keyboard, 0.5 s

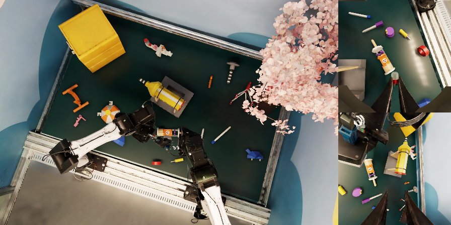R 58 1154 68, -30 70 65, 26 -59 76, 33. L -72 1284 64, 47 85 -24, -55 6 -83, 14. Camera 1404, 0 99 13, 100 0 0

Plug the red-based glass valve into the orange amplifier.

R> a22 f21 w2 i12 q14 l7 x5 L> d12 r31 w24 i1 e14 l13 x14
